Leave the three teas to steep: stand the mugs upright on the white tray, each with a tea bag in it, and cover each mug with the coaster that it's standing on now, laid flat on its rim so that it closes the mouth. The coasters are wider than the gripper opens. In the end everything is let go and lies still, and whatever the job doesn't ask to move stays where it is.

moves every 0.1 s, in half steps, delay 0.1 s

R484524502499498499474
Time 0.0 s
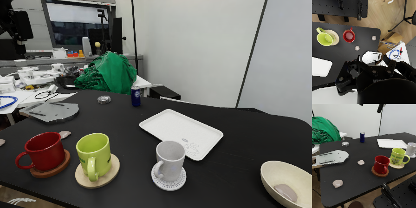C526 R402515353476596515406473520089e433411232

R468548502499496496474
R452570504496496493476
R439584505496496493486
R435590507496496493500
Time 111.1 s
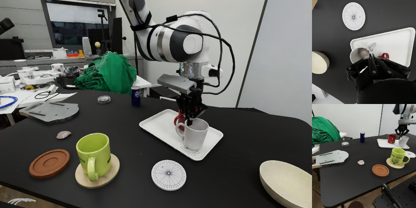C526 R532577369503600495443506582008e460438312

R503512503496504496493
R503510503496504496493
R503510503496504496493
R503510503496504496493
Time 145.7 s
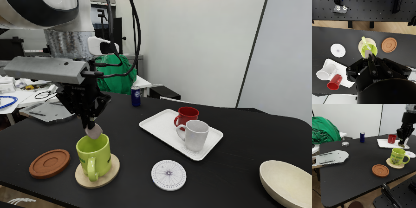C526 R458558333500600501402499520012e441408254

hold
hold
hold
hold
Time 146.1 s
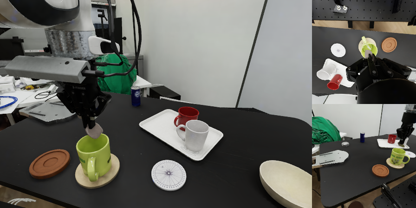C526 R458558333500600501402499520012e441408254

hold
hold
hold
R497526500
R494550497
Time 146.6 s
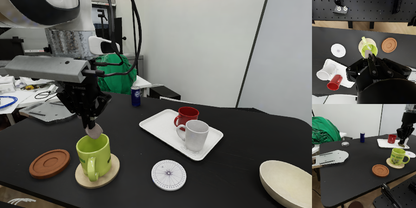C526 R458558333499600500402499520012e441408255

R494572500
R494582500
R497578500
R500568500
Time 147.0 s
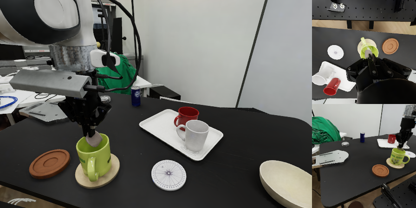C526 R457567332498600499402498520012e441409266

R503556503
R504546507
R503532508
R503528508
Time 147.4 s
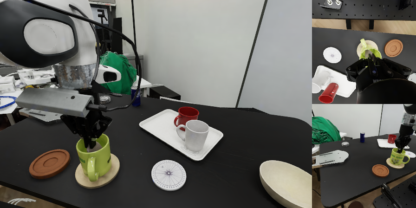C526 R457573331498600499402498520011e439411276

R503524508
R504524507
R507524504
R509524503
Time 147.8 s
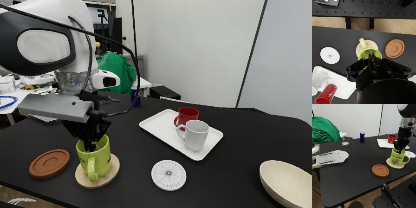C526 R456576332498600499402498519011e438413282

R509522503
R509516503
R509510503
R509506503
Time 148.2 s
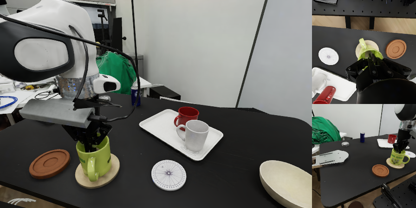C526 R456579332498600499402498519011e438415286

R509502503
R507502501
R504502499
hold
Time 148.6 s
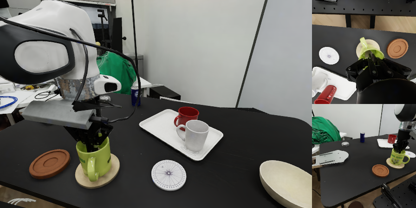C526 R457579333499600500402499520011e439415287

hold
hold
hold
hold
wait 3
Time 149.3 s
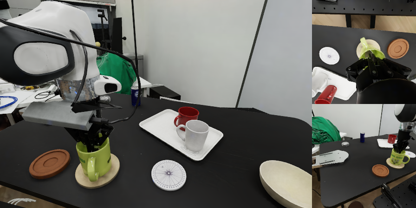C526 R457580332499600500402499520011e439415287

R500498500500500500515
R499496501500500500515
R499496501500500500515
R499496501500500500507
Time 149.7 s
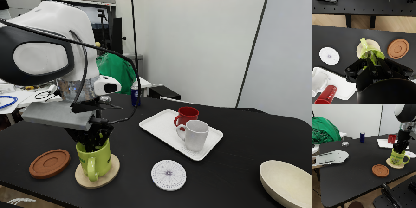C526 R457580332500600500402500520023e439415287

hold
hold
hold
hold
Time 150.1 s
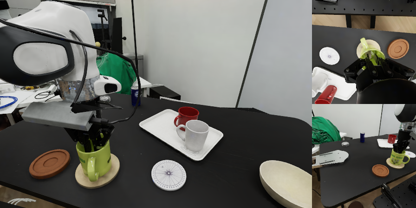C526 R457580332500600500402500520026e439415287

hold
hold
hold
hold
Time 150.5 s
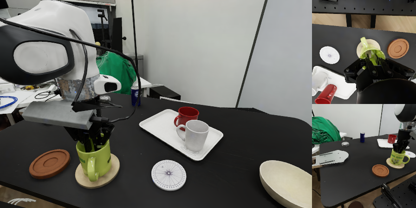C526 R457579333500600500402500519026e438415287

R497502497
R497502497
hold
hold
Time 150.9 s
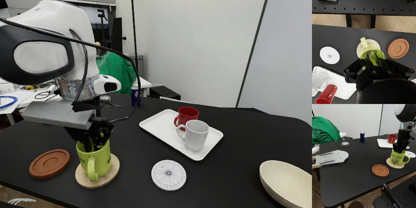C526 R457579332500600500402500519026e438415287

hold
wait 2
R500474500500506500500
R500446500500512500500
R490420504501518499508
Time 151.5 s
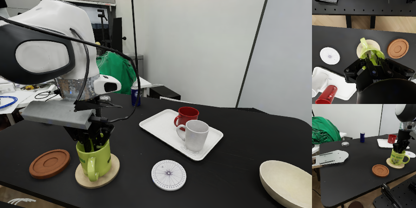C526 R458579332500600499402500521026e439414285

R477402506503524500508
R451424511503526503506
R437452517504524504500
R447478515503518503500
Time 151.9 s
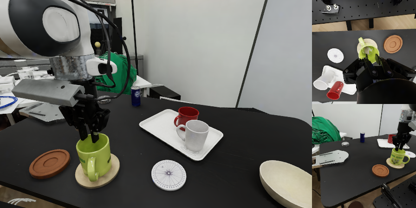C526 R455568334501600499405501531035e441410271

R465514511500510500500
R482534507
R492544509
R499540510
